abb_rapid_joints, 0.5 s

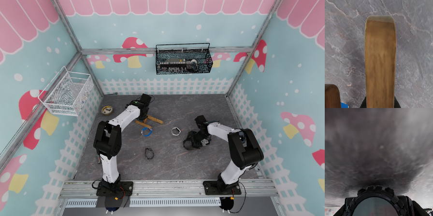R joints 16 99 53 -41 -29 105, 257 -146 22, -8 48 -87, -100 -6 6, 71. L joints -22 112 90 -44 -18 -87, 449 182 104, 47 15 -87, 84 -39 38, 20. Camera -112 34 888, 62 0 -78, -1 -100 0
T_ROB_R: MoveAbsJ [15.9,98.6,53.4,-40.7,-29.3,104.5], vmax, fine, tool0;
T_ROB_R: g_MoveTo 70.5;
T_ROB_L: MoveAbsJ [-22.4,111.8,89.7,-43.9,-18.2,-86.8], vmax, fine, tool0;
T_ROB_L: g_MoveTo 19.9;

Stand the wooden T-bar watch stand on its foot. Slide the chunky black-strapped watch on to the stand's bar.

T_ROB_R: g_MoveTo 62.3;
T_ROB_L: MoveAbsJ [-30.6,102.8,73.1,-15.9,-30.6,-97.5], vmax, fine, tool0;
T_ROB_L: g_MoveTo 8.4;
